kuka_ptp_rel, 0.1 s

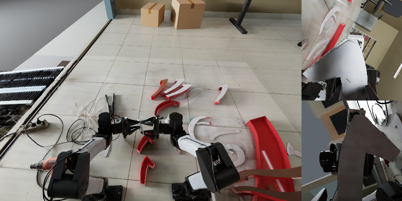R joints 18 81 32 40 -64 106, 269 18 207, 13 99 -7, -41 -1 -91, 63. L joints -5 80 33 28 70 -102, 295 45 195, 25 -96 -12, 50 2 87, 29. Camera -119 -8 854, 67 -3 -74, -4 -100 1

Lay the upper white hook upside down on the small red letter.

R: PTP_REL {A1 0.06, A2 -0.03, A3 -0.46, A4 0.70, A5 -0.05, A6 0.30}
R: GRIP(54.6)
L: GRIP(25.0)
